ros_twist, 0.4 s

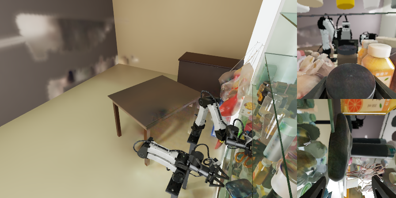R 253 -235 297, 100 -6 -8, 8 0 100, 72. L 413 7 386, 99 -3 10, -3 -100 -2, 68. Camera 129 -884 1160, -39 74 -54, 89 46 0

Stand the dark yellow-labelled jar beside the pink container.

right_twist: {linear: {x: 0.000, y: 0.000, z: 0.000}, angular: {x: 0.00, y: 0.00, z: 0.00}}
right_gripper: {position: 0.072}
left_twist: {linear: {x: -0.112, y: 0.022, z: 0.024}, angular: {x: 0.02, y: 0.00, z: 0.00}}
left_gripper: {position: 0.062}
